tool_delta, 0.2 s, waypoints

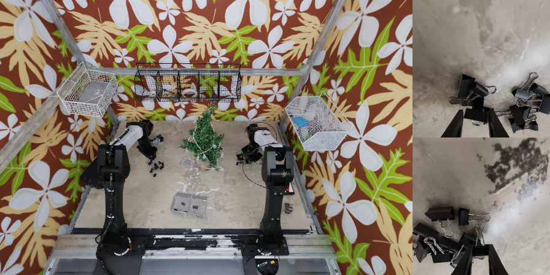R 249 864 533, 0 100 -3, 60 -2 -80, 18. L -324 862 560, 0 100 -4, 78 -2 -63, 25. Camera 891, 0 77 64, 100 0 0

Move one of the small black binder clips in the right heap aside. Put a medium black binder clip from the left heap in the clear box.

R524491468503501500489 L486522452500505495486
